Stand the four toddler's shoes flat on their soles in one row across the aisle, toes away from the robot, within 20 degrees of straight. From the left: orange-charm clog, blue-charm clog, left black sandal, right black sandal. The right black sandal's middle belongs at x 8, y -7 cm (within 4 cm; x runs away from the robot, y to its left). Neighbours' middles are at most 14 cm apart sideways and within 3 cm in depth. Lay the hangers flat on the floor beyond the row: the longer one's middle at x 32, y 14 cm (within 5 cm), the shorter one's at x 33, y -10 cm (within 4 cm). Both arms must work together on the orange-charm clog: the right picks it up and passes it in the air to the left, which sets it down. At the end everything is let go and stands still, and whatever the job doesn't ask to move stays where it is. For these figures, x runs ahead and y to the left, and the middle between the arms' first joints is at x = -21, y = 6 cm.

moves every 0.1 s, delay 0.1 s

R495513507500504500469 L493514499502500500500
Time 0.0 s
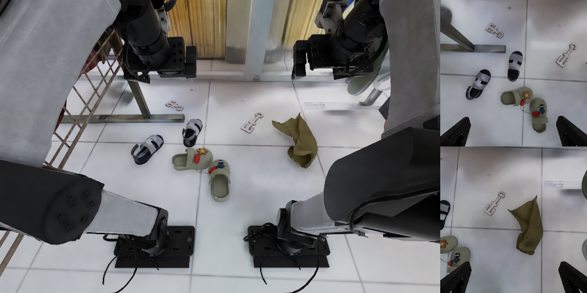C553 R553568349500588548600501498095 L469567349501588547600499501095

R491525514500507500469 L487528497505500500500
R484542524499513500484 L477545495509501500500
R481548533502518500500 L472548499516502500500
R481550540504523499500 L471549504520504500500
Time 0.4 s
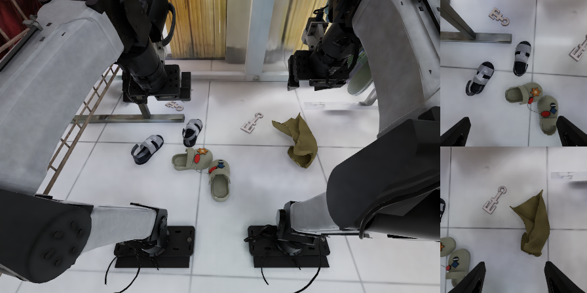C553 R548579353502590543600501494064 L463582344498589545600501504095

R484552544505526499500 L473549510522506500500
R485553548506528499500 L478538516522507500500
R485553548506528499500 L482529518522507500500
R484553547507528500500 L493506520519508501500
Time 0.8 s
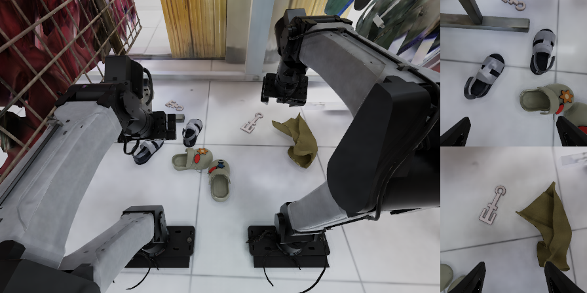C553 R541600363511591539597498475064 L452605340497585553600500506095

R483553546507527500500 L499491519515507501500
R483553544507527499500 L504481518512506501500
R483552542506526499500 L503484513509505500500
R485543537506523499500 L503487509507504500500
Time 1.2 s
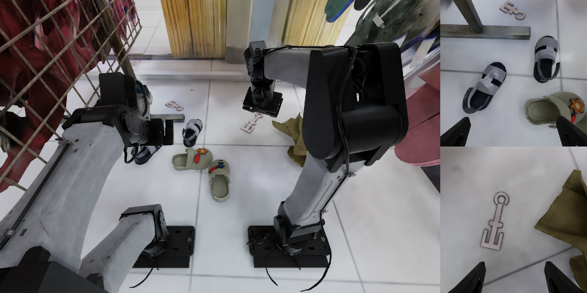C553 R535621375521592534589497455064 L450607343499580560600500502095

R488530535507520499500 L503489508506503500500
R493509527508514500500 L501490506505502500500
R498497518507510499500 L500492504504501500500
R501492509505506499500 L500494502
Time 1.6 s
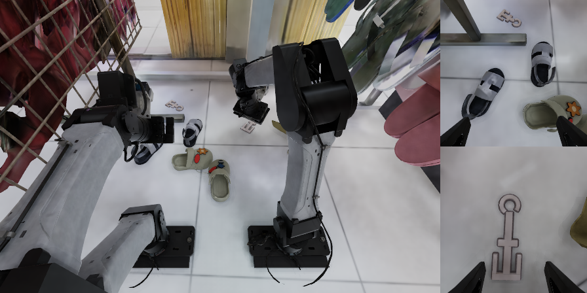C553 R531634383526591532581498441064 L451605344501577563600499499095

R501493506503504498500 L500496501
R501494505502502498500 L500498501
R501495504502502498500
R500496503
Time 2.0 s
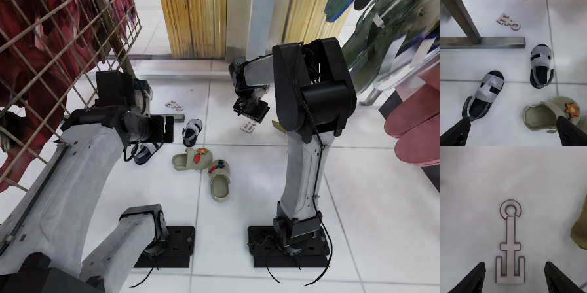C553 R531632384527590534578500438064 L451605345502576565600499498095

hold
hold
R501502498
R501502497
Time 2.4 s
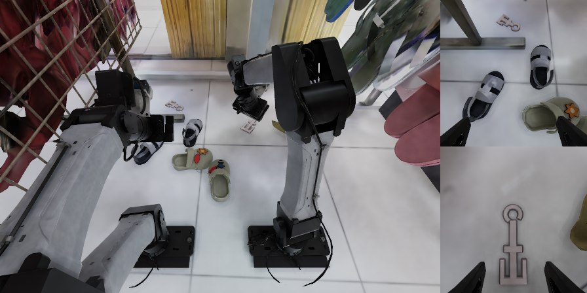C553 R531631385529589535578500437064 L451604345502576565600499498095

R501502498
R500501499
R500501499
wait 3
R498507501
R496514502
R496520503
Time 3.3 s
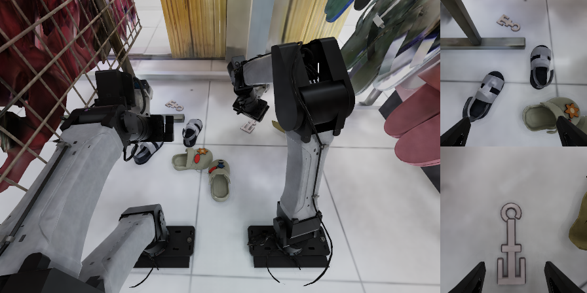C553 R531632385529589534578499437064 L451604345502576565600499498095

R497521503
R499520502
R500518501
R500516501
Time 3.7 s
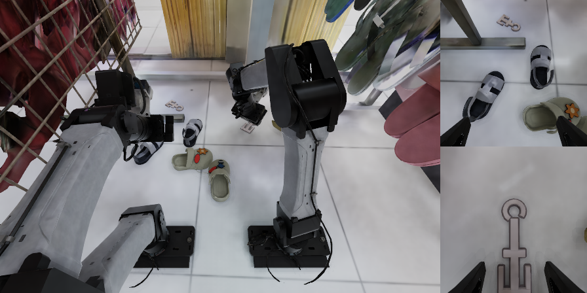C553 R530638386529590533578498437064 L451604345501576565600500498095

R500514501
R500512501
R501511500
R501508499
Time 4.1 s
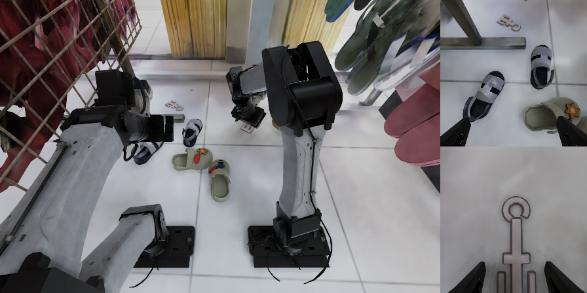C553 R530641386529589534578498437064 L451604345501576565600500498095

R501506498
R501505499
R501505498
R501505498
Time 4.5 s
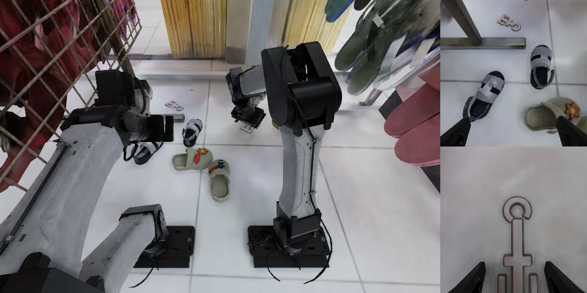C553 R530642386529589535578499437064 L451604345501576565600500499095

R501504498
R501502499
R501502498
R501502498
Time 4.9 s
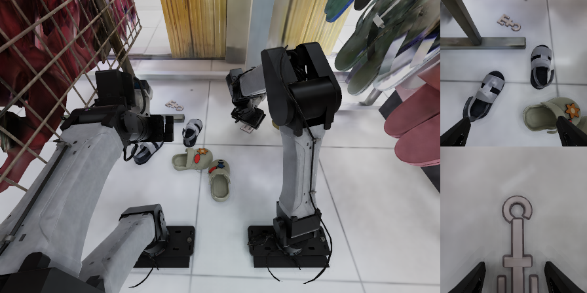C553 R530642386529589535578499437064 L451604345501576565600500499095

R500504496
R499507495
R499507494
R499506494
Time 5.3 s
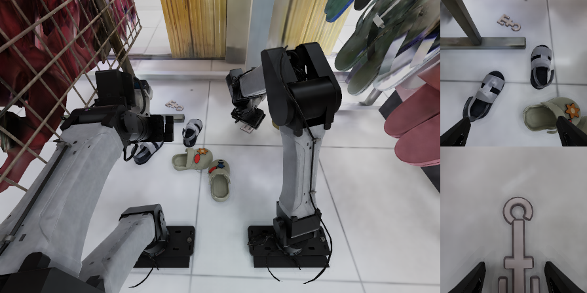C553 R530642387529589536578500437064 L451604345501576565600500499095

R499506493
R499506493497500500500
R499506493497500500500
R499506493497500500500
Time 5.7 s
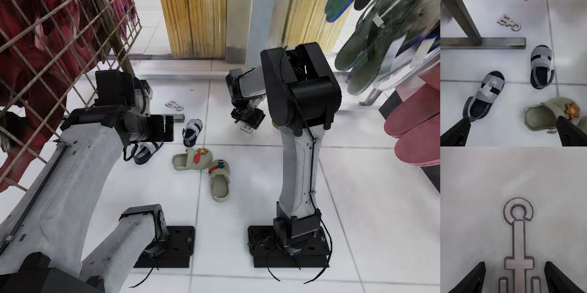C553 R530642387529588537577501437064 L451604345501576565600500499095

R499506493497499500500
R499506493496499500500
R499506493496499500460
R499506493496499500460
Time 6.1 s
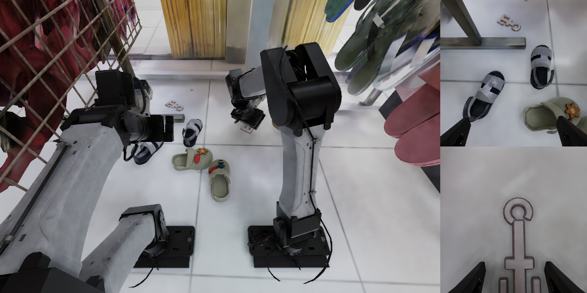C553 R530642387529588537577501436055 L451604345501576565600500499095

R499506493496499500470
R499506493496499500481
R500506493496499500481
R500506493496499500481
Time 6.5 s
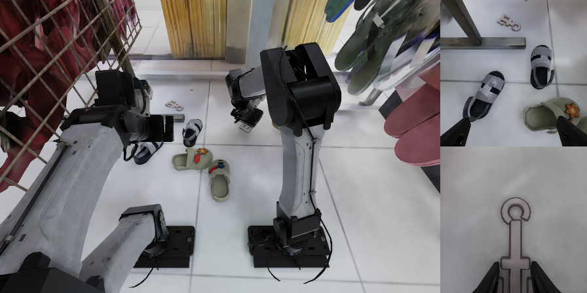C553 R530642387529588537577501436035 L451604345501576565600500499095

R500505493497499500490
R500505493497499500490
R500505494497499500490
R500505493497499500490
R495493495496496500490
R491481497496493500490
R472476505495479501490
R453471515496467502490
R438473525498458504490
R434476532501455504490
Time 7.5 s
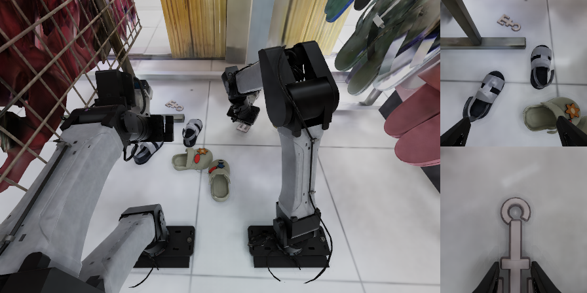C553 R523640386523592533588495452035 L451604345501576565600500499095

R439480534504456504490
R444480533506457504490
R447478533508460504490
R447477533509462504490
